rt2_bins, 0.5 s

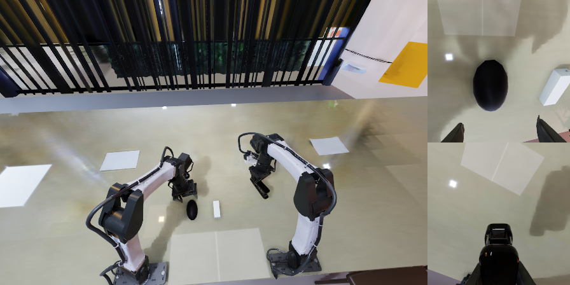R 322 -213 132, -13 7 -99, 45 -89 -12, 29. L 273 123 85, -17 -24 -96, 12 -97 22, 68. Camera -79 22 861, 67 -4 -74, -6 -100 0

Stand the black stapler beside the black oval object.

0 117 169 140 193 147 108 204 118 126 152 59 113 148 66
